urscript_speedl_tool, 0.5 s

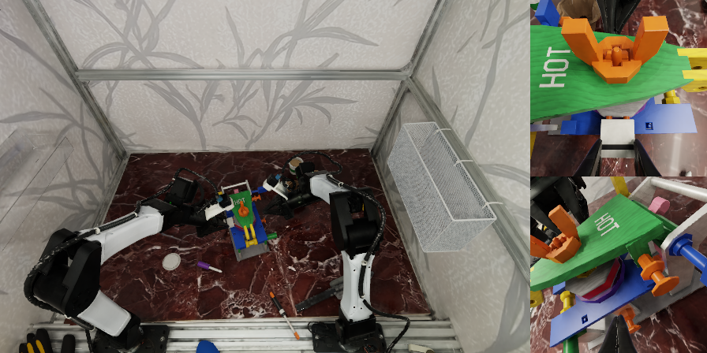R 3 789 488, -88 46 -13, 7 41 91, 0. L -136 774 435, 67 71 21, 30 0 -95, 29. Camera 892, 0 78 63, 100 0 0

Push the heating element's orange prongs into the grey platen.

speedl(in_tool([0.006, -0.007, 0.022, 0.00, 0.00, 0.00]), a=5) # right
rq_move(255) # right
speedl(in_tool([0.000, 0.000, 0.000, 0.00, 0.00, 0.00]), a=5) # left
rq_move(255) # left
